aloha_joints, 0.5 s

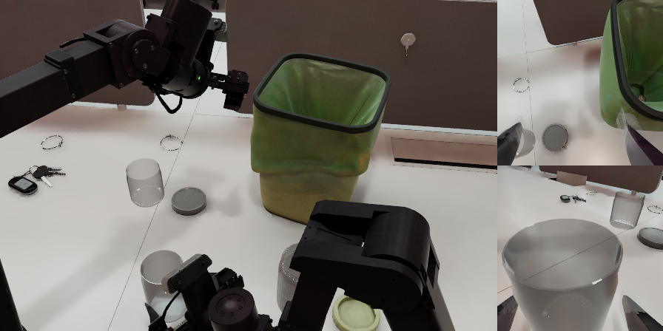R joints 75 117 35 70 24 3, 183 114 55, 61 76 -23, 78 -63 1, 87. L joints -33 96 99 -42 -16 -11, 422 82 294, 75 -19 -63, -25 -97 0, 87. Camera -249 -62 701, 76 9 -64, 12 -99 0
[-0.578, 1.673, 1.736, -0.734, -0.281, -0.185, 0.98, 1.304, 2.047, 0.603, 1.227, 0.422, 0.044, 0.99]

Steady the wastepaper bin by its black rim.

[-0.578, 1.673, 1.736, -0.734, -0.281, -0.185, 1.00, 1.369, 1.698, 0.462, 1.027, 0.472, 0.058, 1.00]
